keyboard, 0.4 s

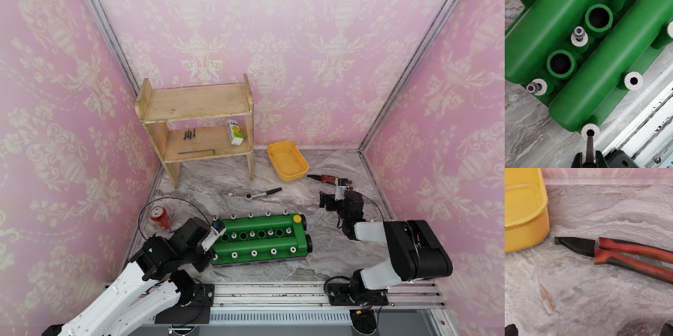R 353 797 503, -3 44 90, 100 2 3, 95. L -143 719 227, 30 90 33, 73 0 -68, 10. Camera 885, 0 77 63, 100 0 0

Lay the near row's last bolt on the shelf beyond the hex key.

L> a19 r75 w94 i17 q16 l11 x10
